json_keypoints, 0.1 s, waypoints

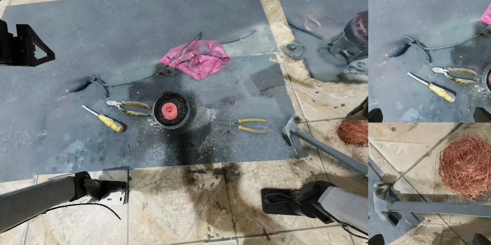R 201 -446 147, 12 1 -99, -53 -85 -8, 89. L 275 351 305, 47 -1 -88, 1 -100 2, 92. Camera 41 2 569, 34 6 -94, 5 -100 -4
{"right": {"points": [186.5, -447.4, 266.0, 229.8, -399.9, 151.1, 172.6, -491.9, 142.8]}, "left": {"points": [218.2, 352.5, 411.0, 275.6, 295.1, 306.4, 274.8, 407.1, 304.5]}}

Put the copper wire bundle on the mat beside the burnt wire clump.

{"right": {"points": [193.0, -490.2, 247.3, 245.0, -463.8, 129.1, 170.8, -543.5, 128.8]}, "left": {"points": [218.0, 352.5, 411.2, 275.5, 295.1, 306.6, 274.7, 407.0, 304.7]}}
